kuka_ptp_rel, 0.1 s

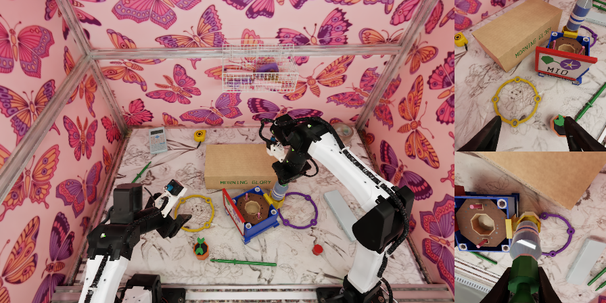R joints 30 106 110 -88 -1 2, 309 -116 203, 8 7 -99, 48 -88 -2, 29. L joints -3 41 47 -53 31 31, 203 207 214, 56 -54 -63, -71 -70 -3, 68. Camera -128 62 880, 64 1 -77, 0 -100 -1

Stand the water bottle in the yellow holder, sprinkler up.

R: PTP_REL {A1 0.09, A2 0.04, A3 -0.05, A4 0.09, A5 0.05, A6 0.09}
R: GRIP(0.0)
L: PTP_REL {A1 -0.05, A2 0.15, A3 0.17, A4 -0.20, A5 -0.08, A6 0.12}
L: GRIP(68.4)
